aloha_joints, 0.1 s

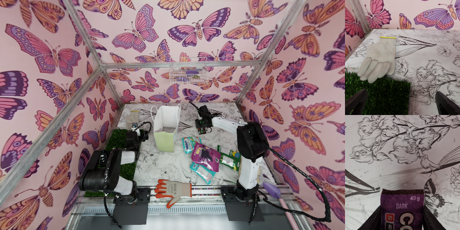R joints 23 117 82 -29 9 15, 454 -145 53, 46 4 -89, 9 -100 0, 51. L joints -1 90 20 46 -7 1, 383 321 89, 91 12 -39, 11 -99 -6, 93. Camera -52 71 797, 63 0 -77, -1 -100 -1
[-0.011, 1.578, 0.358, 0.810, -0.126, 0.026, 1.00, 0.402, 2.045, 1.428, -0.498, 0.151, 0.259, 0.55]

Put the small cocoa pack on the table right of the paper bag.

[-0.011, 1.578, 0.358, 0.810, -0.126, 0.026, 1.00, 0.432, 2.203, 1.687, -0.632, 0.216, 0.349, 0.49]
